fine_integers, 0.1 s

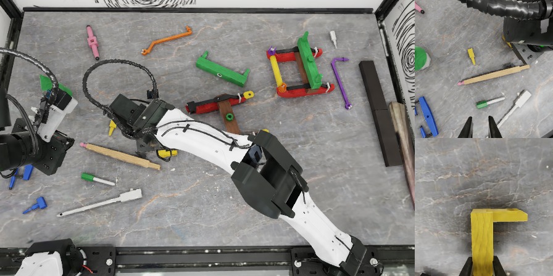R 309 111 24, 26 4 -96, 14 -99 0, 18. L 234 276 215, 46 -27 -85, -52 -85 -1, 15. Camera -7 5 853, 36 -2 -93, -1 -100 2
30866,11106,2398,-30878,-2129,-4181,1763,23438,27577,21498,27835,-7927,8005,1500

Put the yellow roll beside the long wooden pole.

30802,11104,2278,-30853,-2222,-4054,3066,23463,27579,21482,27836,-7925,7987,1472
